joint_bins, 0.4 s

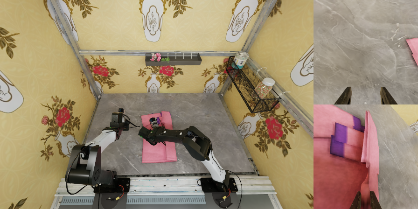R joints 60 129 93 -47 57 35, 343 2 54, 75 -37 -55, 6 -79 61, 11. L joints -6 82 40 -4 -3 -4, 372 284 83, 69 0 -72, 0 -100 -1, 39. Camera -122 50 877, 64 0 -77, -1 -100 0

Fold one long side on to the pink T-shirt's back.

128 129 128 128 128 127 113 128 128 128 128 128 128 112
